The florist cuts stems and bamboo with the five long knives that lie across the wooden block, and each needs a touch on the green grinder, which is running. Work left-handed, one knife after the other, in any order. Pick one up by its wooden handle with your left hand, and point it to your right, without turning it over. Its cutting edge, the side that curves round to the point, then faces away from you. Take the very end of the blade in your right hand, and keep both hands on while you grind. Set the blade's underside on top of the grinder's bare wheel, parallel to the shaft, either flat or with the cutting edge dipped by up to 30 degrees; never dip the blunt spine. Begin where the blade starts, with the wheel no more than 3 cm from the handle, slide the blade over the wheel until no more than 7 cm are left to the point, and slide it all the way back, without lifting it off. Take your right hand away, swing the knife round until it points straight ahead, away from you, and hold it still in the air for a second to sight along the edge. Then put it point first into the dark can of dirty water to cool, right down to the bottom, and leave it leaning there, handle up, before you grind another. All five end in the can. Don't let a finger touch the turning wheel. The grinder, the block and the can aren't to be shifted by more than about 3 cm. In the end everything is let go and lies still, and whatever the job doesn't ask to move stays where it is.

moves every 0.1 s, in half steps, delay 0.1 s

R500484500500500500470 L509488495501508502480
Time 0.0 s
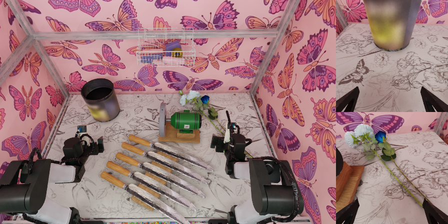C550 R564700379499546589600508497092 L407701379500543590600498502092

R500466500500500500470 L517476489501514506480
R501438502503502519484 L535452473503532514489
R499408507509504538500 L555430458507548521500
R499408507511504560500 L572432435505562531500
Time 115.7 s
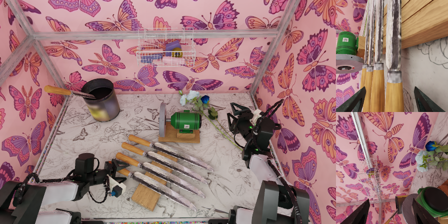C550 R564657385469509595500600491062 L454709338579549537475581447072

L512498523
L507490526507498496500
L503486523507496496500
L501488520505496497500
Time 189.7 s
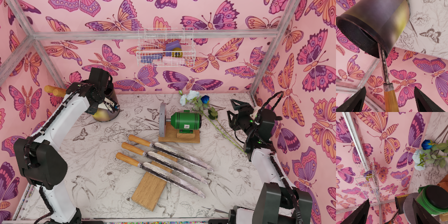C550 R563655387470518594499598481062 L412659397454570554473547416072

R502510508493500499500 L637494478528544420500
R502508508 L642498483529548417500
R502504508 L644492477531552416500
R502502508 L642480474533554415500
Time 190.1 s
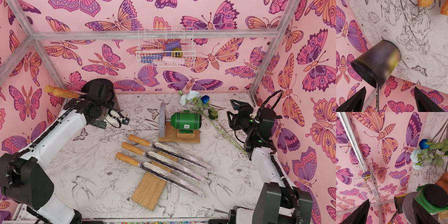C550 R563656387469521593498597478062 L431670385492582557471553420072

R502500508 L636472463535558416500
R501496506 L630466455538562417500
L616470437542564420500
L604470426544568421500
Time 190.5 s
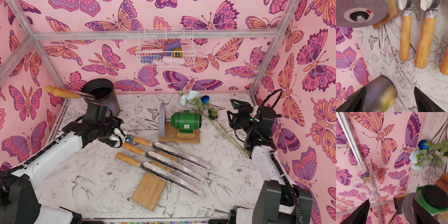C550 R564656388470522593499597477062 L448682371536578552471562427072

L580476416549566425500
L560478412554564429500
L530488424557550441500
L509496435559540449500
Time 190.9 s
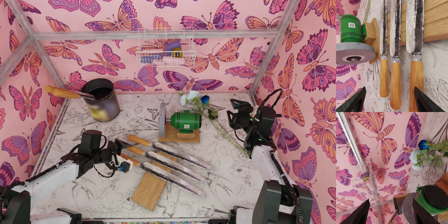C550 R563656388470522593499597477062 L457695350571559539473574438072

L492496475558520463500
L480498508555506476500
L485486541551498485500
L490476559546496489500
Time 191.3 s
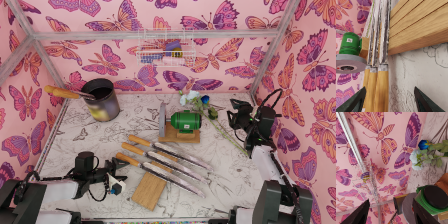C550 R563656388470522593499597477062 L454708338581545536479581446072

L497454560545498490500
L500446552538498491500
L500444543534498491500
L501452536525498492500
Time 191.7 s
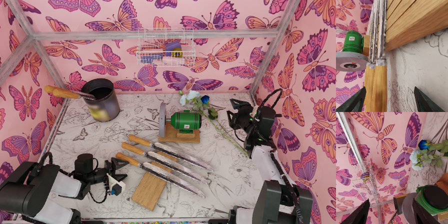C550 R563656388470522593499597477062 L453710342582541541480586454072

L500458531520498492500
L500462530517498493500
L499468525515498494500
L500474522511498494500
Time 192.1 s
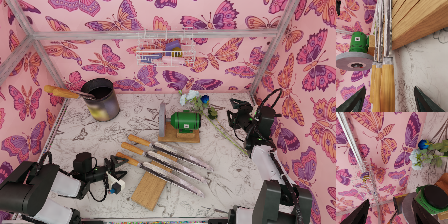C550 R563656388470522593499597477062 L453707344582537543481589459072

L501480515507498496500
L500490509
L499498503
hold
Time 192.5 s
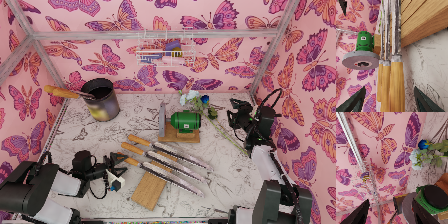C550 R563656388470522593499597477062 L454704346583533545483591463072

hold
hold
hold
hold
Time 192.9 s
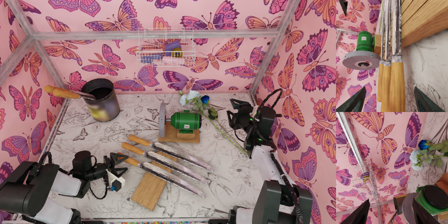C550 R563656388470522593499597477062 L454704346583533545484591463072

hold
hold
hold
hold
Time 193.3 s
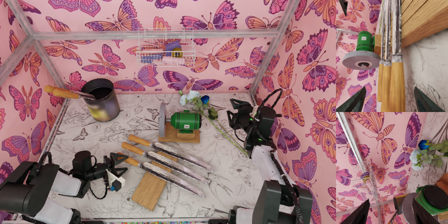C550 R563656388470522593499597477062 L454704346583533545484591463072

hold
hold
hold
hold
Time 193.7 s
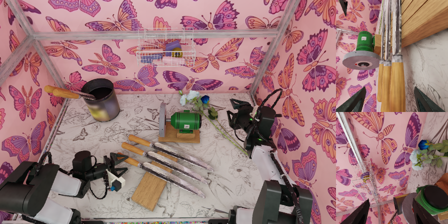C550 R563656388470522593499597477062 L454704346583533545484591463072

hold
hold
hold
hold
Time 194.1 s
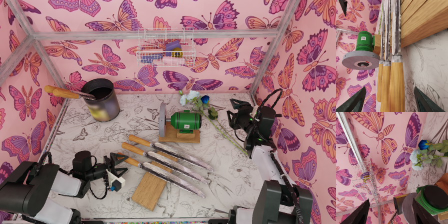C550 R563656388470522593499597477062 L454704346583533545484591462072

hold
hold
hold
hold
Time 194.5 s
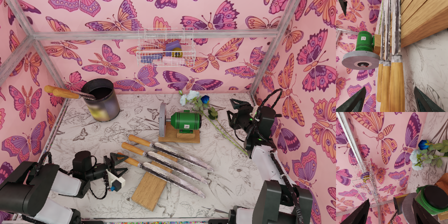C550 R563656388470522593499597477062 L454704346583533545484591462072

hold
hold
hold
hold
